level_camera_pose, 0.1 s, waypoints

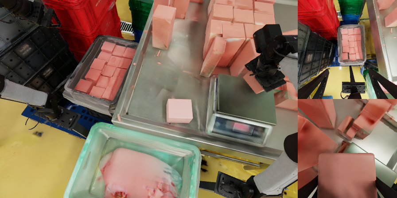R 442 539 343, 46 87 17, 37 -1 -93, 84. L -391 428 537, 16 88 46, 94 1 -35, 95. Camera 705, 0 90 43, 100 0 0
R610635336546587517537499407084 L402607384516588546594501465095

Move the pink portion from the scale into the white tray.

R615635331546587517537499407080
